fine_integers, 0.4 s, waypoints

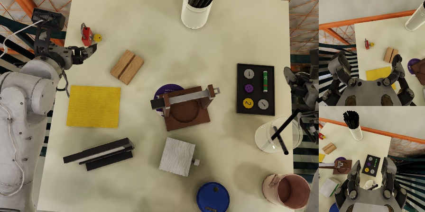R 480 -339 283, 82 23 -53, 27 -96 1, 63. L 553 244 195, 80 -11 -59, -15 -99 -1, 120. Camera 215 -20 915, 23 2 -97, 7 -100 0
47966,-33913,28346,-26163,-3684,-14480,6266,55345,24412,19548,27436,-2100,13885,12020

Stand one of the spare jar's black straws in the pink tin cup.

49886,-32352,26215,-28410,-3957,-10531,4602,55345,24412,19548,27436,-2100,13885,12020
